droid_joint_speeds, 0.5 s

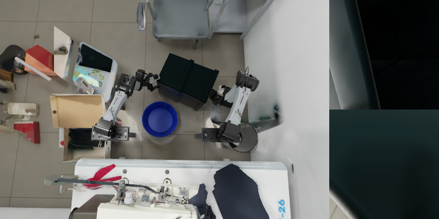R joints 165 203 121 29 42 40, -431 -76 347, -26 76 -59, 94 34 2, 89. L joints 159 176 59 46 -34 25, -311 329 412, -45 -42 -79, 48 63 -61, 68. Camera 18 -6 1705, -16 0 -99, -2 100 0

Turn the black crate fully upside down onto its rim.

[0.00, 0.00, 0.00, -0.01, 0.01, 0.01, 0.03, -0.01, -0.01, 0.00, -0.01, -0.01, -0.02, 0.35]
